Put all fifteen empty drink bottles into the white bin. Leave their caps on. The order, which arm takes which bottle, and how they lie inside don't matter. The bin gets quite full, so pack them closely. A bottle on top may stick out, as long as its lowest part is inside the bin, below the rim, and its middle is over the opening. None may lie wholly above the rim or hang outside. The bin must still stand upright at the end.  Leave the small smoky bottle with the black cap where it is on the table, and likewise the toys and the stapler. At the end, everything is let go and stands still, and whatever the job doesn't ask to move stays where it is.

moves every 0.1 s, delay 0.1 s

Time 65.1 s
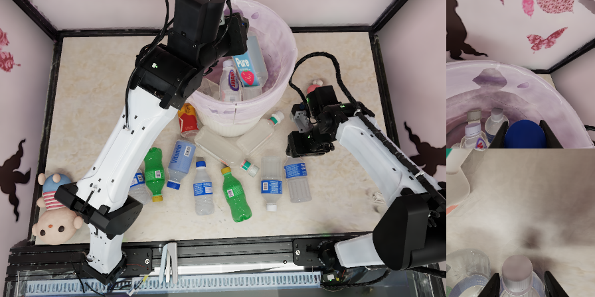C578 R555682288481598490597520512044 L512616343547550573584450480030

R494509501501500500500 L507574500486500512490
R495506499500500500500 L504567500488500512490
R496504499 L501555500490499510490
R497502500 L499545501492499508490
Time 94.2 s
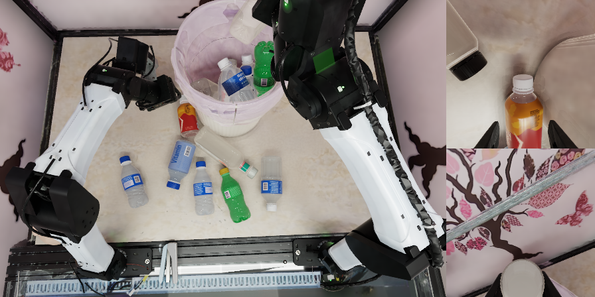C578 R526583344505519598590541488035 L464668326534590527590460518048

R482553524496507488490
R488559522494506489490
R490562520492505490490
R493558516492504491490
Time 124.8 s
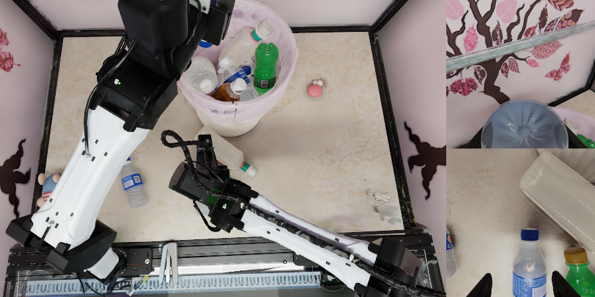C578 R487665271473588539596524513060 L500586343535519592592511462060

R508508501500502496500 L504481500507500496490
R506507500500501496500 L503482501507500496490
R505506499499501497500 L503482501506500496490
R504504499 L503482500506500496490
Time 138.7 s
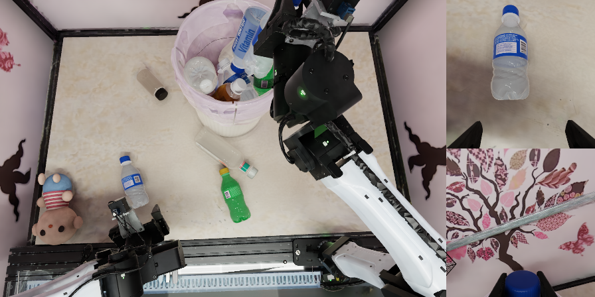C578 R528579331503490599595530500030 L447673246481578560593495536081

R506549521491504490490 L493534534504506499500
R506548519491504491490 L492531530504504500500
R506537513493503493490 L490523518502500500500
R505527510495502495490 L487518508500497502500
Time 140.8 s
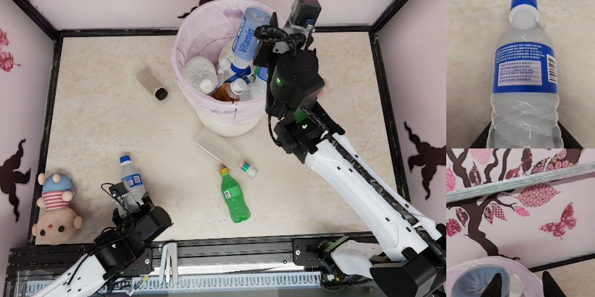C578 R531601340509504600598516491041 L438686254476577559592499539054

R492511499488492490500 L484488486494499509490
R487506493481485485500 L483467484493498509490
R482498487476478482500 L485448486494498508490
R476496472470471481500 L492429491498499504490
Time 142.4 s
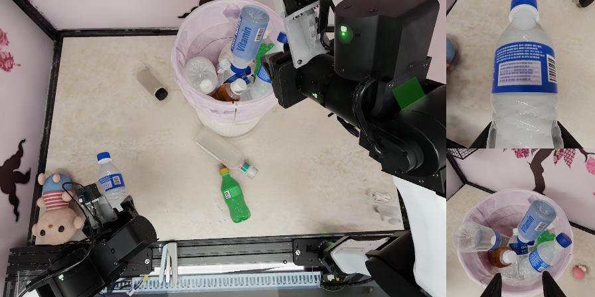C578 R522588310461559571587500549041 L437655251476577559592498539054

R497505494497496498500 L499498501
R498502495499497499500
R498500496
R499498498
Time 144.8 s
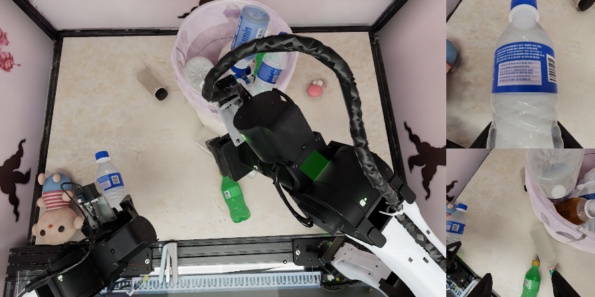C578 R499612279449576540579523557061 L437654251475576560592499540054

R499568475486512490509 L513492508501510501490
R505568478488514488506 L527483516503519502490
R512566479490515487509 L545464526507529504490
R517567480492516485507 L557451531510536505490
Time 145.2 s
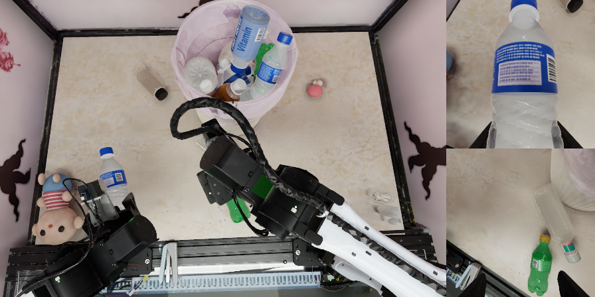C578 R499639266465590527586520547074 L442649255482575564596499528054

R525566479494516484510 L561440533514538507490
R530564478495515482506 L559435531516537509490
R528551481496510484505 L554431529518536513490
R525537484497505487500 L550428527520534516490
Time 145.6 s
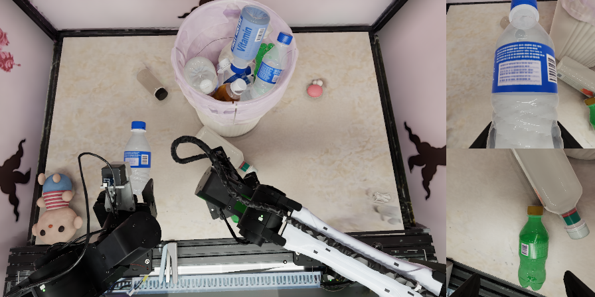C578 R507661256485597520593507537084 L459630264501564577600506493054

R515520494499503492500 L546428526521533522490
R510511499500503494500 L543428526522532527490
R506504503501503496500 L539436526521530533490
R506503503501503496500 L537445527519528538490
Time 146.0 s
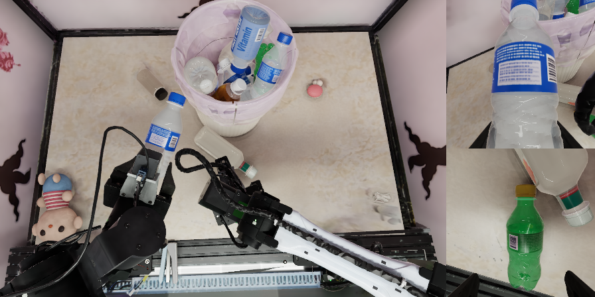C578 R509665254489598518593504537085 L472609273512552585589533467054

R506503503501503496500 L534457528517526543490
R507503503501503496500 L532464529515525545490
R506503502501502496500 L529469530513523546490
R506503502500501496500 L526472531512522546490
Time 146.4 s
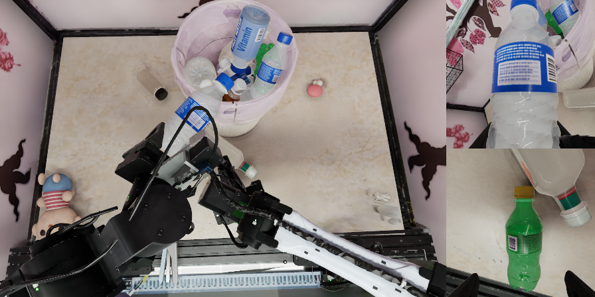C578 R509665254489598519593503536085 L482598280513547587560566455054

R505503501500501497500 L522477532510520547490
R503502500 L520483532509519548490
L519488532507519548490
L519493533505519548490
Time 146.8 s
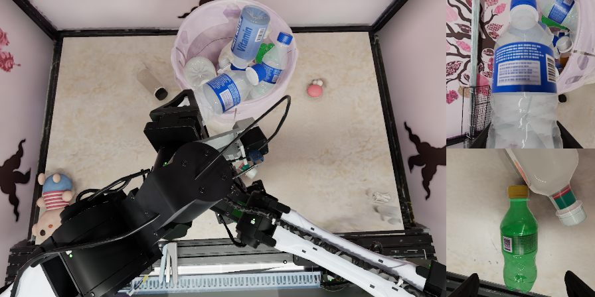C578 R511666254492598520594501535085 L490591290509544589515588455054

L518499533503518545490
L518505532502518542490
L516507527501512528490
L514506522501507515490
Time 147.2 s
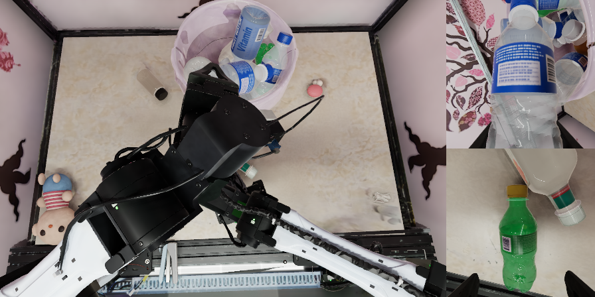C578 R511666254492598520594500535085 L496591301504545589470586458054

L510502514501504505490
L505499508
L503497505
L503496505
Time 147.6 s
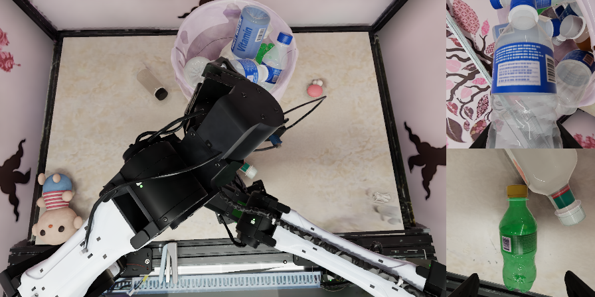C578 R511666254492598520594500535085 L499592304503546589459581459053

L503496505
L503497505501501497490
L504499504
L505500503
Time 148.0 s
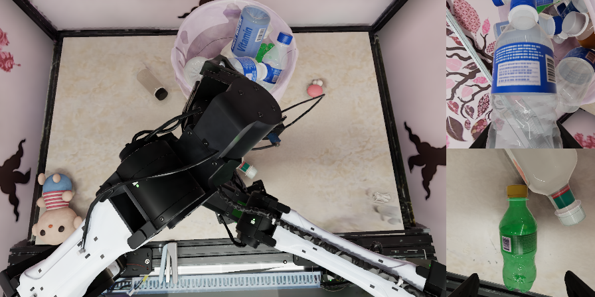C578 R511666254492598520594500535085 L498592304503545589459582459053

L505500502
L504501502
L502502501
L501502501
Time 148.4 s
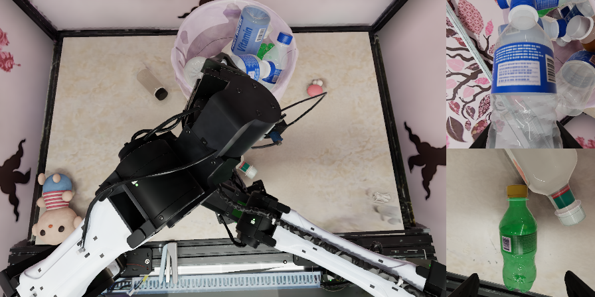C578 R511666254492598520594500535085 L499591305505545589461583461053

L501503500
L500503500
L500503500
hold
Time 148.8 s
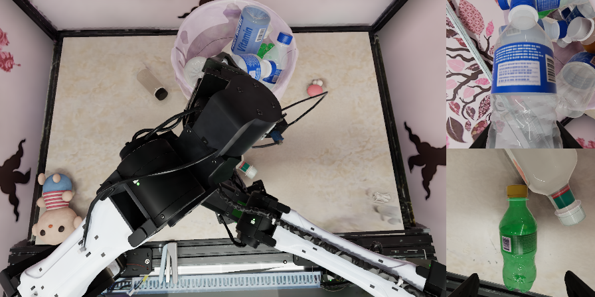C578 R511666254492598520594500535085 L499591305505545589461583461053

hold
hold
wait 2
R490506506502499504500
R480512513504499508500
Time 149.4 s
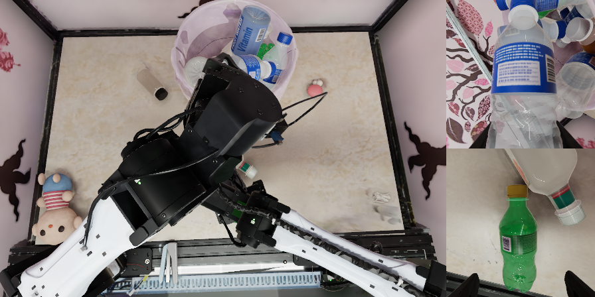C578 R510666255492598520594501535085 L499592305505545589460583460053

R478530516504498507500 L501508500497504509490
R481546517503498505500 L502517501494507517490
R490550513501499501500 L505528504492510524490
R495545510500499500500 L507534506490512526490
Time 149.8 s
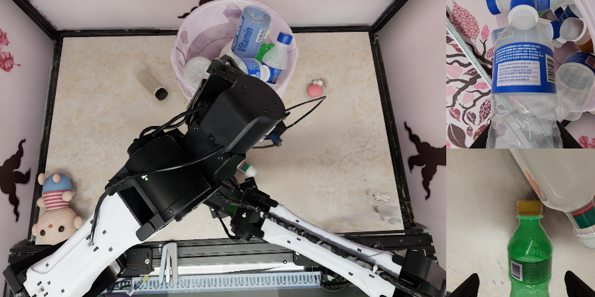C578 R506675258489597522594503534085 L500595306504548588453578460053

R501530504499499499500 L505531506491510521490
R506521500498499497500 L503524505492507516490
R506512498498499498500 L501512503496504509490
R505508498 L500504502498502503490
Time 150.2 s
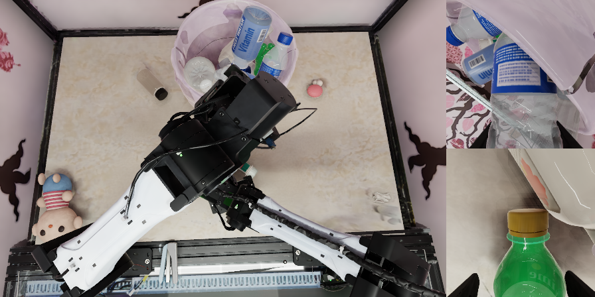C578 R506685260491597521594501534085 L503606309500556583434563458053

R505507497499499499487 L499502500
R504506497499499499487 L499502500
R504506497499499499492
R504505497
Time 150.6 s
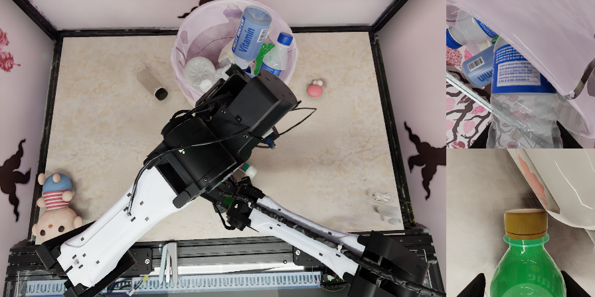C578 R507685260491597521594501533073 L503606309500556583434562458053

R503504498
R502502498
R500501499499499500460 L499501499499501501514
R500501499499499500460 L499501499499500501512
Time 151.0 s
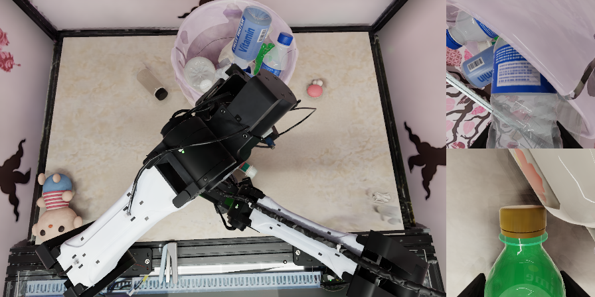C578 R507686259492598520594501534057 L503606309500556583434562458054

R500501500499500500460 L499501499499500501511
R500500500500500500460
R500500500500500500460
L499497499
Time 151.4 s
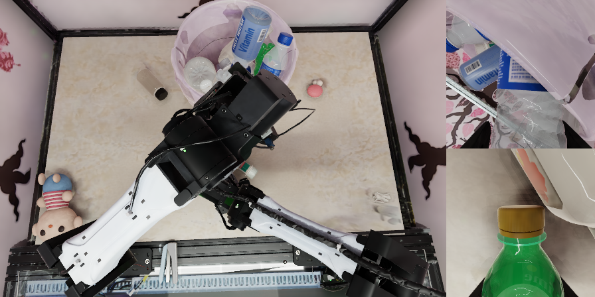C578 R507686259492598520594501535056 L503607309500558582433561457064

R504500498499500498490 L498497499
R507500496498501496490 L497497499500498499500
R512493492497502494490 L492495498500496495500
R516486488496502492490 L487492496499493492500
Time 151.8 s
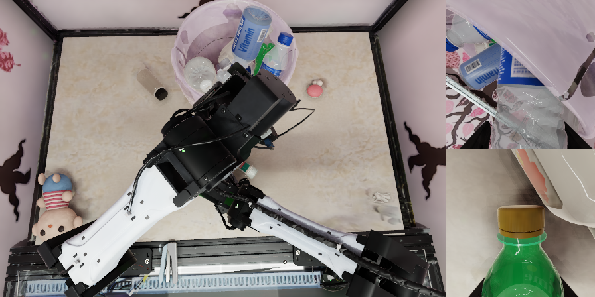C578 R508686259492598519594500535056 L503606309500558582434561457064

R517464483495502491490 L475482493499487482500
R514443481496503492490 L464469489499483473500
R509423481499502497490 L462458486499480461500
R510415479501501501490 L463449482500478453500
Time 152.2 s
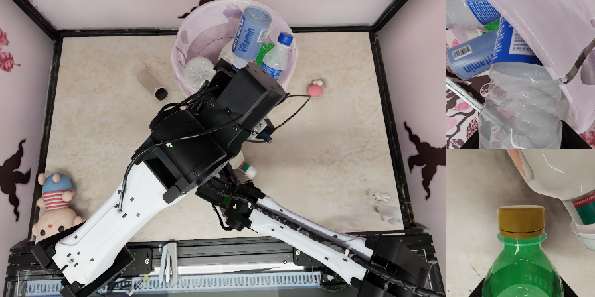C578 R510675255500599515594495534056 L495604309498560580452569446064

R507429484503501504490 L475454481498479449500
R502445490504500506490 L486466482495481448500
R501468494503500504490 L496479486491483449500
R502481497502501502490 L501486488488484450500
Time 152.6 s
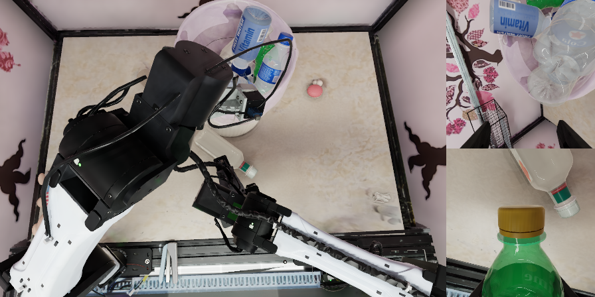C578 R509658252493598518594500535056 L488592306510559580501580440064

R503487497 L504487488487485450500
R501487498502501502490 L506484487486485450500
R500487499502501503490 L506480486486485450500
R499486499503501503490 L507478488485484450500
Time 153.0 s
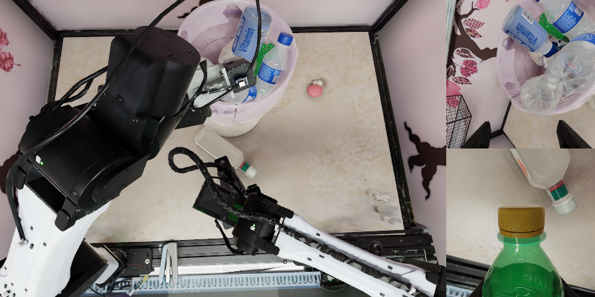C578 R510658252495598517594499535056 L488592304524563574543562434064

R499487499503501503490 L508478489484484451500
R499490500502501502490 L508478490483485452500
R501496502 L507476490484486455500
R501500502 L504474490484487457500
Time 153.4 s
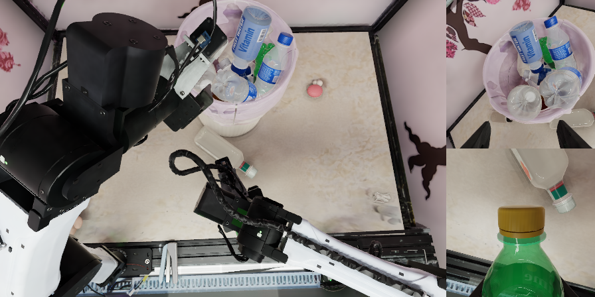C578 R510654251492598519594501535056 L489589303537562569574525437064

R501502502 L500478492490490470500
R501502502 L496482495496493481500
R500502501 L497486496500496490500
L499487496501498493500
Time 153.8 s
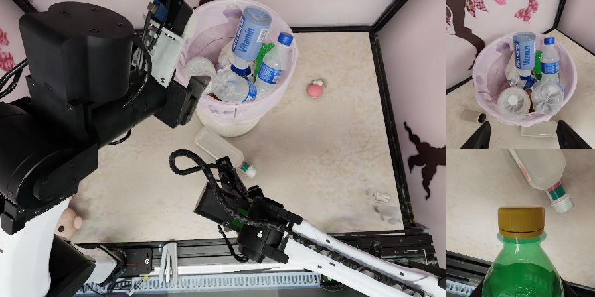C578 R510654251492598519594501534056 L488587302544560567583502444064

L499487497503499495500
L499487497503500495500
L499487497504500496500
L499487497504500496500
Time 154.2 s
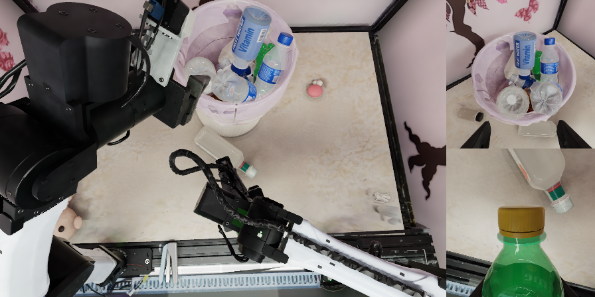C578 R510654251492598520594501534056 L488587302544560567583501445064

L500488497503500497500
L500490498503500498500
L501495500
L501498500
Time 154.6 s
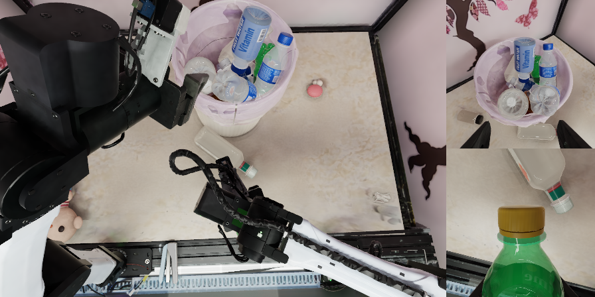C578 R510654251492598520594501534056 L488584302545557569583500445064

hold
hold
hold
hold
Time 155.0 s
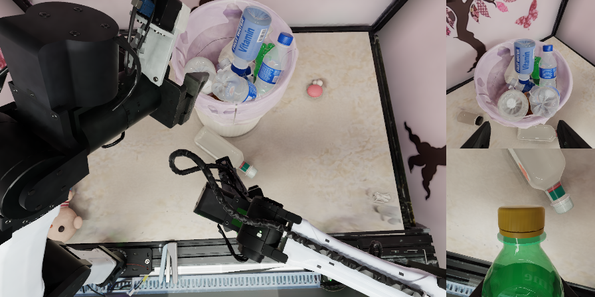C578 R510654251492598519594500534056 L488584302546556569583500445064

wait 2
R491489509505501506490 L492495504502499498500
R482478519510502511490 L485491509505498496500
R470453530516504519490 L464495512506493496500
R461430537521506527490 L446499514507489496500
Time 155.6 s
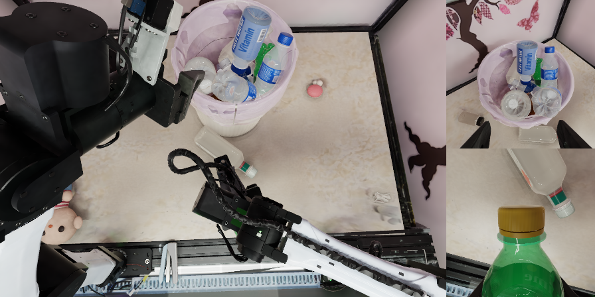C578 R507651254487596525594504534056 L483583303544554572585499448064

R463412540524508531490 L434507510507486497500
R470406539524509532490 L432511507507486498500
R483400538524512531490 L434519501507486499500
R491397539524514531490 L437525498506486499500
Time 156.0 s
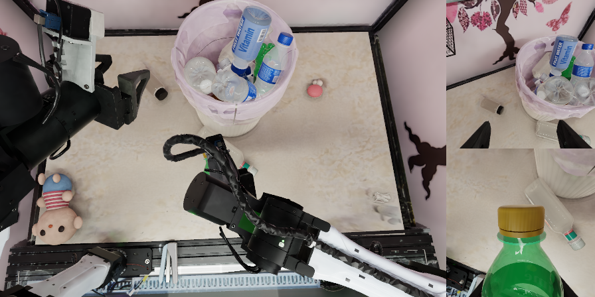C578 R495627266464581545592525530056 L458588303530550581594499465064

R504398543524519529490 L440533493505487500500
R515401547524523528490 L442535490505487500500
R528406551524528527490 L446539486505487501500
R538411553524531525490 L449542484505487501500
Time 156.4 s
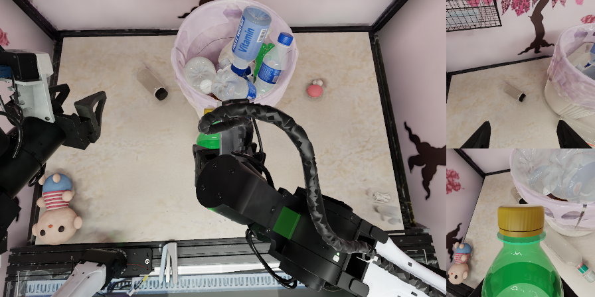C578 R497601280458559569589542519056 L436602296514549586599499484064

R548415552523533524490 L453547481504488501500
R554417551523535524490 L455550480503487501500
R558428551522537522490 L467546482499490501500
R559441552520539520490 L477540484497493500500
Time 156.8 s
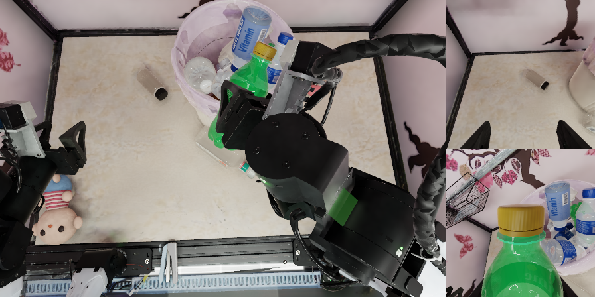C578 R510581295473538589583556501056 L422617288501548588600500499064

R552473556514537512490 L489524494497497500500
R545497559509535506490 L495514499
R530528556500528498490 L499507503
R517546553495521493490 L500506503
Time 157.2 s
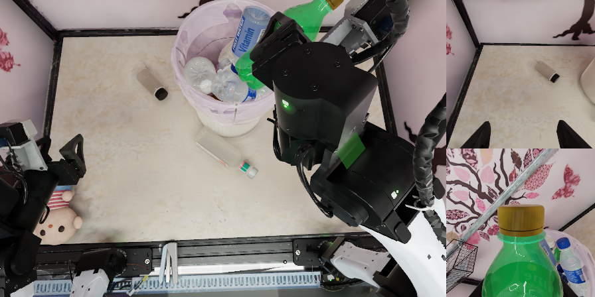C578 R527578316510527596574562474056 L418623284496549587600499505064

R506544538494512493490 L500507503
R500535526494506494490 L499507503
R500514512498503498490 L499507502
R502501505 L499505501
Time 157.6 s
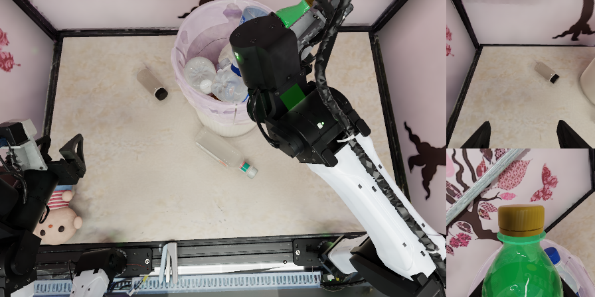C578 R527593327521534591576552462056 L418623284497549587600500504064

R503494501 L500504501
R504491500503501502490 L500502501
R504491500503501502490
R504491500503501501490
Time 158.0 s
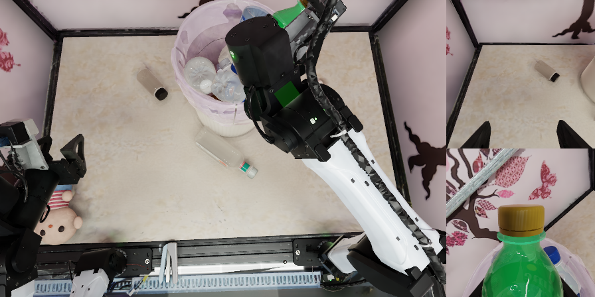C578 R527595328522535591577551461056 L418624284497550587600500503064

R503491500503501501490
R502492499503501502490
R501493499
R501494499
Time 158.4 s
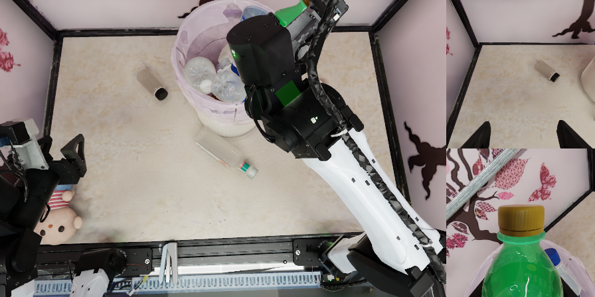C578 R527594328523534591576552461056 L418624284497550587600500503064

R501495498
R501495498
R501496498
R501496498
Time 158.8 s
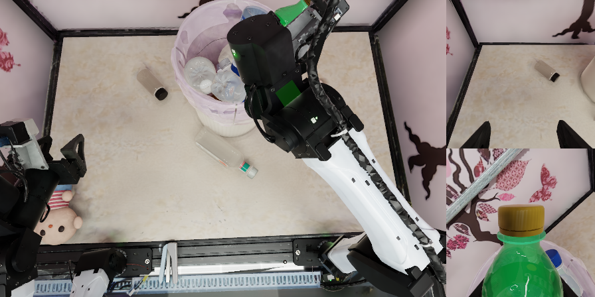C578 R527593328523533591576553462056 L418624284497550587600500504064

R501497498
R501498498
hold
hold
R499502501
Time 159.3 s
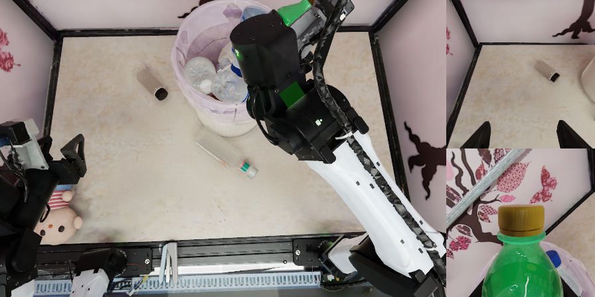C578 R528592328523533592575554462056 L418624284497550587600500504064

R499503501
R499502501
R499502501
R499502501
R499502501
R499502501
R499509502497500498490
R498516504495500496490
R496528506492500494490
R494539509490500492490
R492543510489500491490
